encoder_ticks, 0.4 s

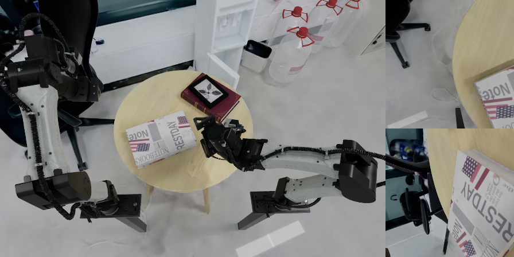R joints 65 72 39 -1 26 107, 221 -15 161, 71 48 -51, -43 -27 -86, 93. L joints 13 77 98 -83 7 12, 277 352 312, 49 -2 -87, -2 -100 1, 94. Camera -181 39 899, 49 -3 -87, -3 -100 2
2784,2864,2489,2034,2342,3270,93,2192,2921,3166,1102,2127,2183,94

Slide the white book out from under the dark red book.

2789,2854,2519,1909,2321,3290,94,2192,2921,3166,1102,2127,2183,94
